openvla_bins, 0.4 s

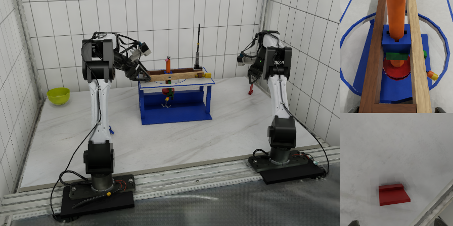R 421 -171 1535, -14 69 71, 54 -55 64, 65. L -98 -160 1288, 81 39 44, 21 51 -84, 64. Camera 685, 0 -87 -49

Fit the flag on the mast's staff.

128 128 128 128 128 128 185 129 128 128 127 128 128 242
